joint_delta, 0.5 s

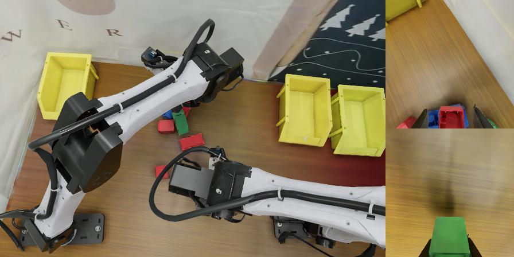R joints 73 91 55 -57 -7 74, 50 -65 54, -14 0 -99, 0 -100 0, 32. L joints -51 133 113 -80 -35 -105, 338 51 84, 37 47 -80, 79 -62 0, 45. Camera 49 -2 728, 27 -2 -96, -2 -100 1

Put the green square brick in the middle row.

R500502494511498501468 L493505492509495493501
